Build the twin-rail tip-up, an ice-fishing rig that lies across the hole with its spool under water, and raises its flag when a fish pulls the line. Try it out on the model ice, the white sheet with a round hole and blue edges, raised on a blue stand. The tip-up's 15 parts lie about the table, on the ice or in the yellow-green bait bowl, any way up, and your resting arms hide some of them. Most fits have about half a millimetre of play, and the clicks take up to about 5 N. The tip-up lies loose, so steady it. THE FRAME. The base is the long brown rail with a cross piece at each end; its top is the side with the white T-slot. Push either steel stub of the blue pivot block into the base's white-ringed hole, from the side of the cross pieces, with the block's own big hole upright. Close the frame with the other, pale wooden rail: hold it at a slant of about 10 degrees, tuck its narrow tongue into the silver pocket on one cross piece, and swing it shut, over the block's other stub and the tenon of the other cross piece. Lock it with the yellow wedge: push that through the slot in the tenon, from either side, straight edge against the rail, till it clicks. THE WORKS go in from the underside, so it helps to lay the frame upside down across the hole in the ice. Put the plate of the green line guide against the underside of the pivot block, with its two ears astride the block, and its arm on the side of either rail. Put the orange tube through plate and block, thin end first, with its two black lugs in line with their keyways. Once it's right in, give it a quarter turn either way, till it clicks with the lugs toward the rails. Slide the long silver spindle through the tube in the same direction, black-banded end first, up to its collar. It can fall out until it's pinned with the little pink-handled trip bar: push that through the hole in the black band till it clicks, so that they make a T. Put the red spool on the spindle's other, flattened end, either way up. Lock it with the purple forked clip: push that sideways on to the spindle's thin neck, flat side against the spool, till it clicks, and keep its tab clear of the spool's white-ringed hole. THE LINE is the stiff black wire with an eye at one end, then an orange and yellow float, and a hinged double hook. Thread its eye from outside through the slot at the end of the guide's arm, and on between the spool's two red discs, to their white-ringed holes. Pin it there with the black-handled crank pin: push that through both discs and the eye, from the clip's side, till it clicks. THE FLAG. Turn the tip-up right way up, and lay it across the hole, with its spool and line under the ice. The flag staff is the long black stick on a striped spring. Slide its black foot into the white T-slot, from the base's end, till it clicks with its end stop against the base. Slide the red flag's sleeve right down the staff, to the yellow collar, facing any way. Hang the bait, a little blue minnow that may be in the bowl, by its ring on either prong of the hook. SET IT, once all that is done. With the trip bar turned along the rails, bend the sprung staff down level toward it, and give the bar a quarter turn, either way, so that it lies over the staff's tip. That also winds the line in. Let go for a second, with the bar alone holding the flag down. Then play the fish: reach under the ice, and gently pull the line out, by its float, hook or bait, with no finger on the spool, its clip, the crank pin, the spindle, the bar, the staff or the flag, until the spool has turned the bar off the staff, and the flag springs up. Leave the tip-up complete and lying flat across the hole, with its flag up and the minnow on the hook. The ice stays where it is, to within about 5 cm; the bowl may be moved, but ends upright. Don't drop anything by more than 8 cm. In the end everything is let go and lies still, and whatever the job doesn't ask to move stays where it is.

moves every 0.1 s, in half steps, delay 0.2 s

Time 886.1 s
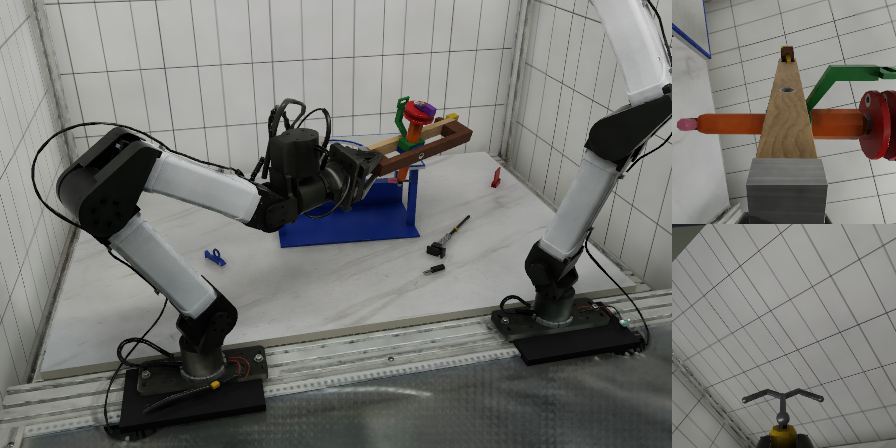C529 R552509528451488586570554547011 L519603498571500570517403482024

R499470487511494507490
R499472487511494507490
R499470487511494507490
R499472487511494507490
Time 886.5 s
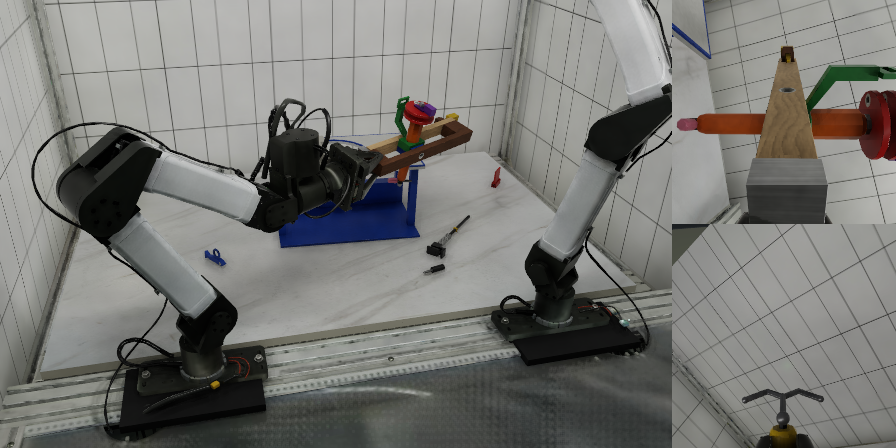C529 R552508528451487586570554548011 L519603498571500570517403482024

R499472487511494507490
R499472487508494508490
R499472487508494508490
R499472487509494506490
R499474487509494506490
R499474487509494506490
R496476489509494506490
R496476489509494506490
R498476489509494506490
R498476489509494506490
R496476489509494506490
R497476487509492506490
R497476487509494506490
R496476489509494506490
R496476489509494506490
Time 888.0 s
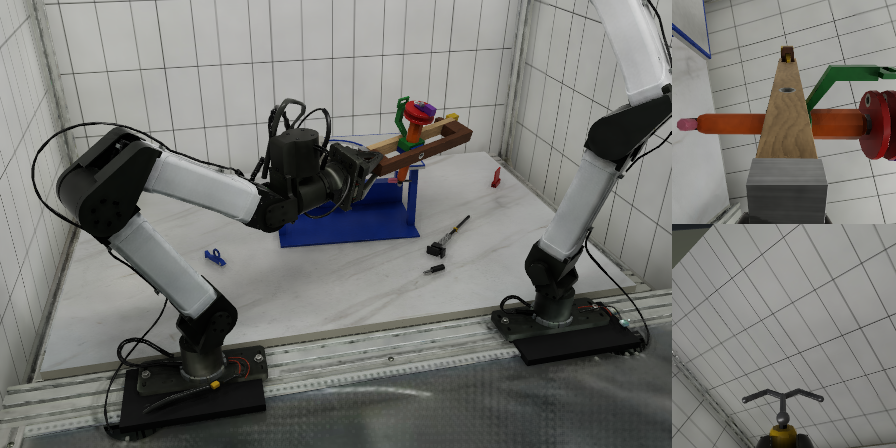C529 R552508528451487586569554548011 L519603498571500570517403482024

R498476489509494506490
R474458488519488506490
R448440486530482505490
R436432486534478504490
R424426481538476502490
R426418473544476504490
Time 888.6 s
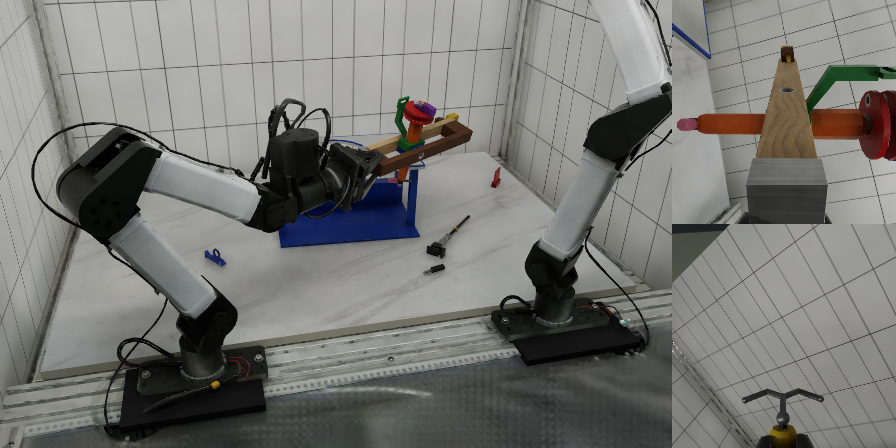C529 R547505527447482583567550554011 L519603498571500570517403482024

R436418467544476506490
R444410459547478511490
R443406452551478511490
R449414452547478511490
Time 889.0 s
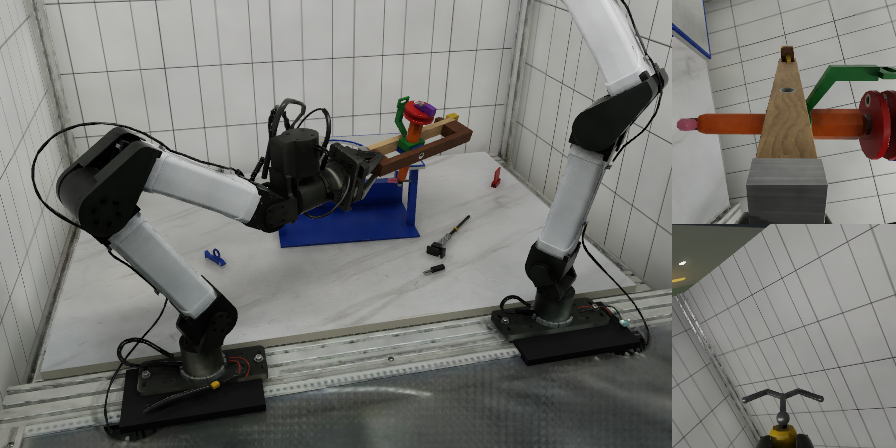C529 R534500528438473574563540567011 L519603498571500570517403482024

R440432458544480506490
R431450460543482501490
R441458460537484500490
R450490478525488491490
